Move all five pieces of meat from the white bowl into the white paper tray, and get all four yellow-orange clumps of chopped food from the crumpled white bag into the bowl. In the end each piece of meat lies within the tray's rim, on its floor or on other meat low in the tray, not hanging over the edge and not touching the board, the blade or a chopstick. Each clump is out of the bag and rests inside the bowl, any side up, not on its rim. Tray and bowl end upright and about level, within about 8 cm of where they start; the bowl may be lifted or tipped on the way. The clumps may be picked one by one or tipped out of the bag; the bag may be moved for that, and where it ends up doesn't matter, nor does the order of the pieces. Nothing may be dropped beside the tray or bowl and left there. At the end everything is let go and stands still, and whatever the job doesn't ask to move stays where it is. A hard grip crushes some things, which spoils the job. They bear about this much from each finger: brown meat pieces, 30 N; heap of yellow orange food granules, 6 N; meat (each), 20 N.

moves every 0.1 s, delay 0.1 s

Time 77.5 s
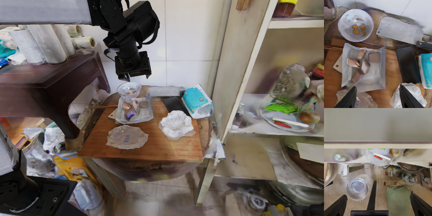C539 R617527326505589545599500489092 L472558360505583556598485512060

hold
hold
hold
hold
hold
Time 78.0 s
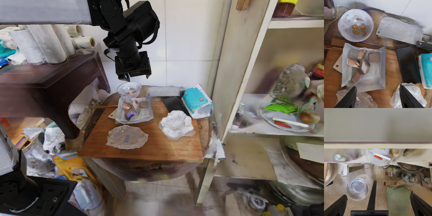C539 R617527326505589545599500489092 L472558360505583556598485512060

hold
hold
hold
hold
hold
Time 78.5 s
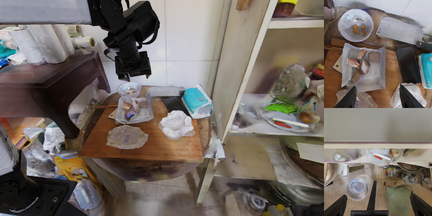C539 R617527326505589545599500489092 L472558360505583556598485512060

done
